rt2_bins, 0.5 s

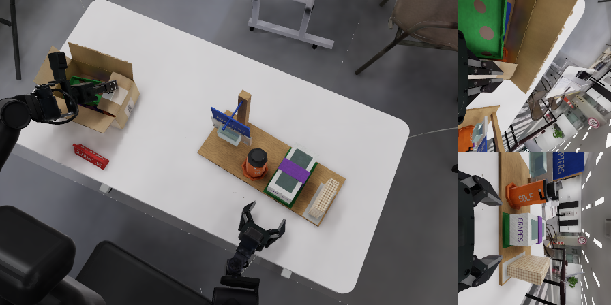R 453 -305 46, 96 -5 -27, -5 -100 0, 93. L 540 289 136, 78 -33 -54, 11 -77 63, 7. Camera 188 -314 1340, 27 15 -95, 49 -87 0

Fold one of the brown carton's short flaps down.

0 128 128 128 128 128 128 30 129 125 116 140 137 122 239
